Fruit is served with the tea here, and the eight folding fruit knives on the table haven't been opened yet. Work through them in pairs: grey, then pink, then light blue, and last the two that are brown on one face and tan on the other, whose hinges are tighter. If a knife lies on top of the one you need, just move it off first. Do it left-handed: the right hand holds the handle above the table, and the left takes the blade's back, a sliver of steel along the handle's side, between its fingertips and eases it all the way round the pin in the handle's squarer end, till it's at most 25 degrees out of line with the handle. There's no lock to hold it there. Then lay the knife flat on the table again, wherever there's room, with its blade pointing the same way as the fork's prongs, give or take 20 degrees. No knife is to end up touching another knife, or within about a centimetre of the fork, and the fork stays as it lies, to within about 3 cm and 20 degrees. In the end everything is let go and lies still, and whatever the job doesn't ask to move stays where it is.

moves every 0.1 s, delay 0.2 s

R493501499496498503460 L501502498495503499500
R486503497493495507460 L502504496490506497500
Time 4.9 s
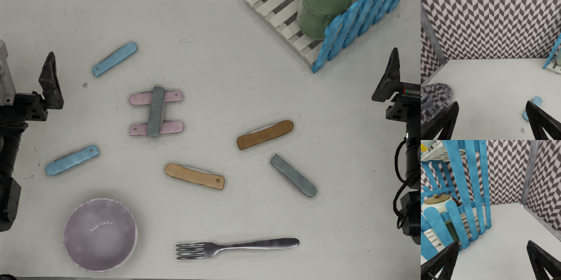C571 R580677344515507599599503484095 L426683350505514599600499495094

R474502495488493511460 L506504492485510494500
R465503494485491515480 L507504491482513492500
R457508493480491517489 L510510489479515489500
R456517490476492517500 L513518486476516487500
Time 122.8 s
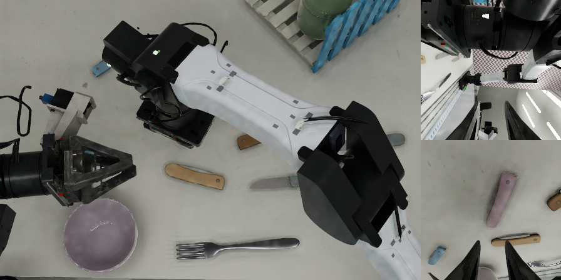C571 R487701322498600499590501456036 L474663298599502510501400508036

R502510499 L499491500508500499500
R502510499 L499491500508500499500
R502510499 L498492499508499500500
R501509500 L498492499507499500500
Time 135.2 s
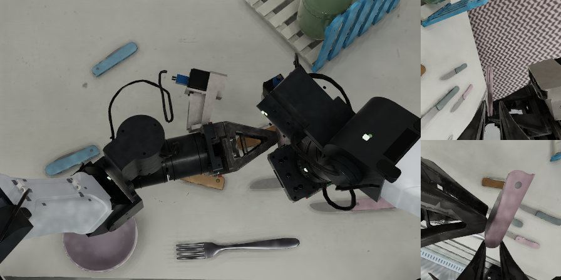C571 R528678303489597521587499549020 L521674311597508525513403478021

R499500498
R499500498
R499500498
R499500498
R499500498
R499500498
R499500498
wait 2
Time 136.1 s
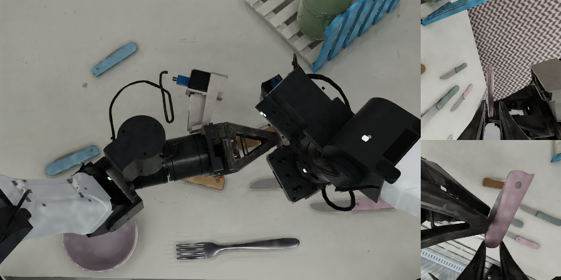C571 R528678303489597521587499549020 L521674311597508524514403478021

hold
hold
L500501500500500500480
L500501500500500500480
L500501500500500500493
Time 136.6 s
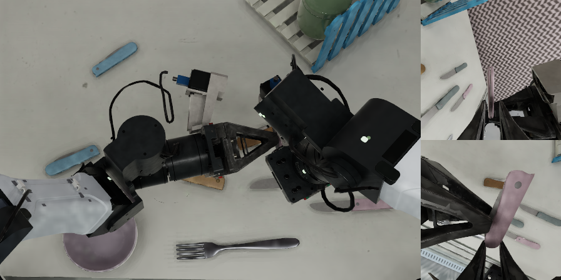C571 R528678303488597521587499550020 L521674311597508524513403478008

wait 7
R502501499500497499490 L499499500
R503501498501495499490 L499499498500501500500
R506501497501490497490 L497499496500503500500
R508502496501486497490 L496499494500505501500
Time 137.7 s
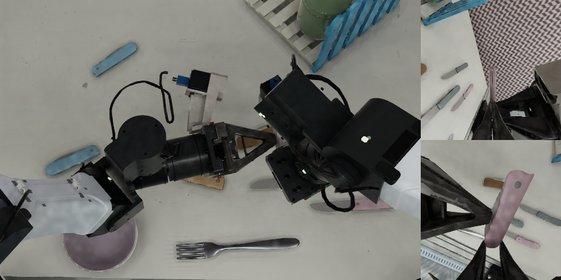C571 R528678303489597522587499550020 L521674311597509525514403478001

R511502495502480496490 L494500490499507502500
R512503494502476495490 L493501486498510503500
R512503495502473494490 L492501485498512503500
R512503495502472494490 L492502484498512504500
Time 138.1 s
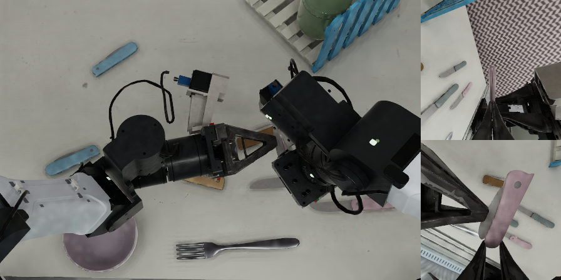C571 R531677302490597523577493564020 L520673308598509519513403478001

R512504496502471494490 L492502484498512504500
R512504496502470494490 L492502483498513504500
R510504497502470494490 L492503483498513504500
R509504497501470494490 L492503483498513504500
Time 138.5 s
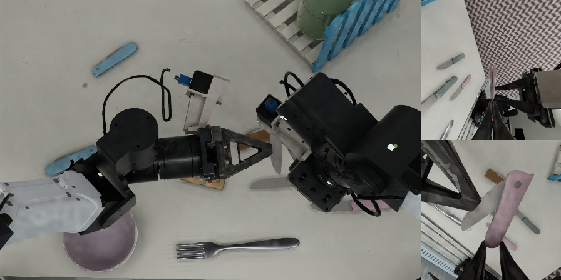C571 R535677301490597524557486581020 L519673305599511509513403478001

R508503498501470494490 L492503483498513504500
R507503498501470494490 L492502483498513504500
R506503498501470494490 L493502483498514504500
R506502499501470494490 L493502483498514504500
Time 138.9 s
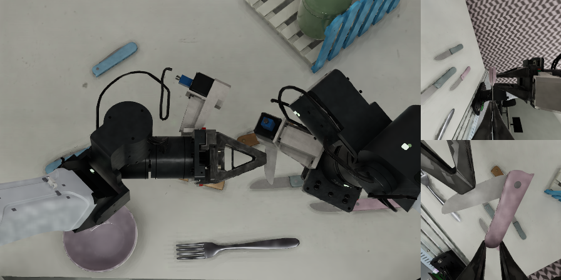C571 R536676302490597523536481591020 L517673302599513501513403478001

R505502499501470494490 L494501484499514504500
R503501500501470494490 L493501484499513504500
R502500500501470494490 L493500485499513504500
R501498501501471494490 L493499485499513504500
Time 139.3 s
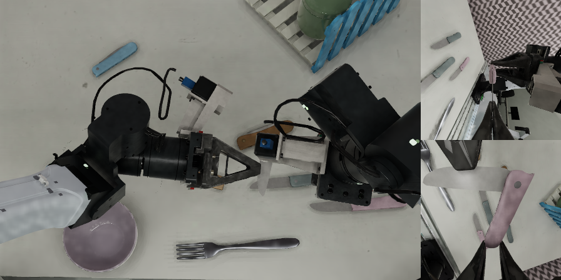C571 R538676303490597523509478597020 L515673298598515490513403479001

R499498502501471494490 L494498486499513504500
R497498502501471494490 L493499486499513504500
R496499502501471494490 L493500486499512504500
R494500502500471493490 L492500486499512504500
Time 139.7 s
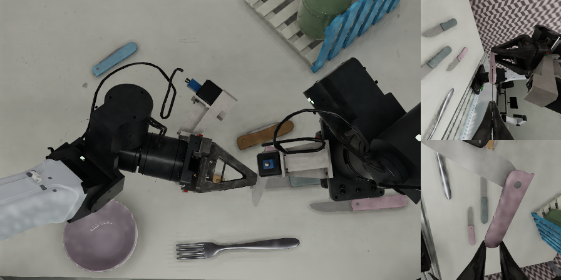C571 R538674304490597524479474594020 L513672294596518477513403478001

R493500502500471493490 L492500488499511503500
R492500502500471493490 L492500488498511503500
R491500501500471493490 L492500488499511503500
R490500499500471493490 L492500487498512504500
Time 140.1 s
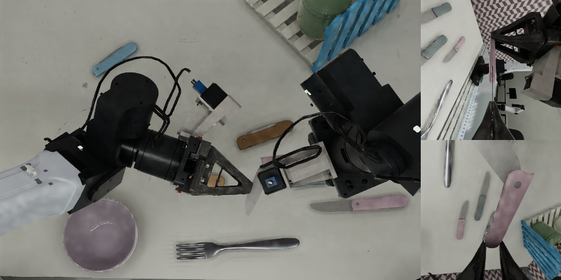C571 R537673306490596525456474586020 L511672292593520469513403478001

R488501499500471493490 L492500487498512504500
R487502498500472493490 L492501488498511504500
R490504497499479494490 L493502491498508503500
R491505496498481495490 L494502492498507502500
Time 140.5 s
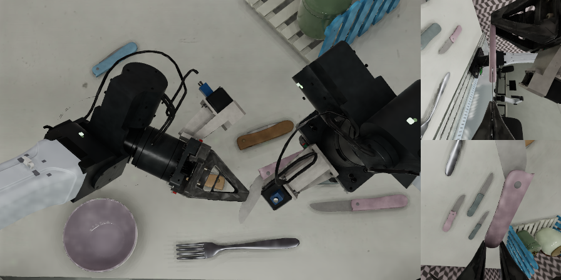C571 R534671307490596525433474570020 L510671289589522459513404477001

R491505496498483495490 L495502493498507502500
R491504497498482495490 L495501493497508502500
R490504497499482495490 L495501493497508502500
R490505496498482495490 L495501492497507502500
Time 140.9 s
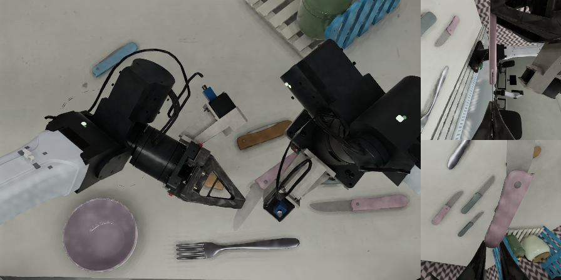C571 R531670307489596526421476557020 L509671287585523454513404476001

R492506495498487496490 L495501494497505502500
R494506495497492497490 L496501495497504502500
R497506495497496498490 L497501497497503501500
R498506496496497498490 L498501498497502501500
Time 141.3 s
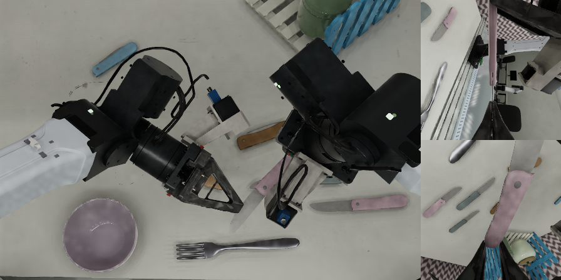C571 R529670307489596526414478546020 L508671285583525450513404475001

R499507496496498498490 L498501498497501501500
R499507496496498499490 L499500499497501501500
R499507496496499499490 L499500499497501501500
R499507496496499499490 L498500499497501501500
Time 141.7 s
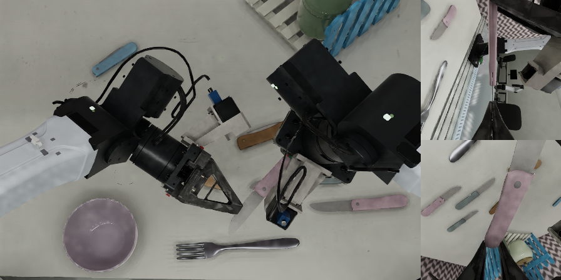C571 R529669307489596526413478544020 L508671285582525449513404475001

R499507496496499499490 L499500499497501501500
R499507496496499499490 L499500499497501501500
R499507496496499499490 L499500499497501501500
R499507496496499499490 L499500499497501501500
R499507496496499499490 L499500499497501501500
R500506496496499499490 L499500499497501500500
R500505496496500499490
R501504497
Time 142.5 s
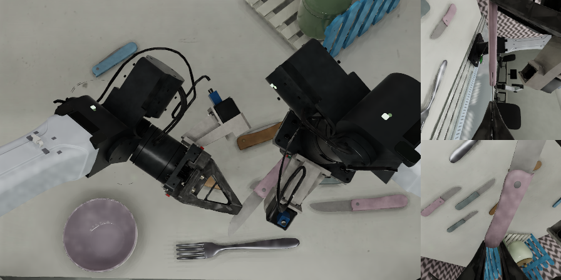C571 R528670307489596525413479544020 L507672285582525448514404476001

R501503497 L500498501
R501502497 L500498501
R501502497 L500498501
R501502497 L500498500499500500520
